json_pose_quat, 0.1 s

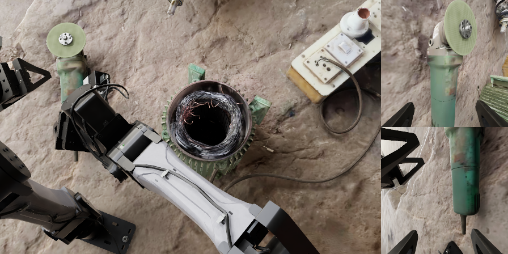R 161 301 128, 6 72 -69, 35 -66 -66, 68. L 228 435 114, 62 -31 -72, 37 -69 62, 79. Camera 44 10 815, 28 11 -95, 35 -94 0
{"right": {"position": [0.161, 0.301, 0.128], "rotation": [0.382, -0.907, -0.152, -0.098], "gripper": 0.068}, "left": {"position": [0.228, 0.435, 0.114], "rotation": [0.266, 0.881, 0.292, 0.262], "gripper": 0.079}}

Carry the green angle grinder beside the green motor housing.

{"right": {"position": [0.160, 0.300, 0.120], "rotation": [0.375, -0.910, -0.153, -0.094], "gripper": 0.069}, "left": {"position": [0.228, 0.436, 0.115], "rotation": [0.262, 0.881, 0.291, 0.264], "gripper": 0.080}}
